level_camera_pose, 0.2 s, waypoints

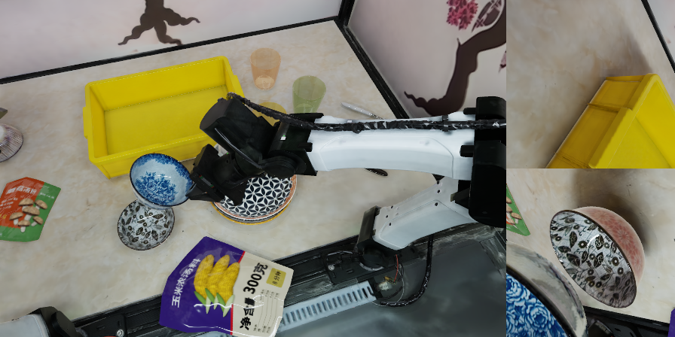R -111 560 270, -72 69 -7, 67 66 -34, 4. L -475 499 363, -1 68 73, 37 -68 64, 75. Camera 711, 0 87 50, 100 0 0
R472640317428569493567566466004 L381625341499568573537432564075

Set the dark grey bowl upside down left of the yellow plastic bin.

R470631319416554491553578468000 L388623340511557581533421551076
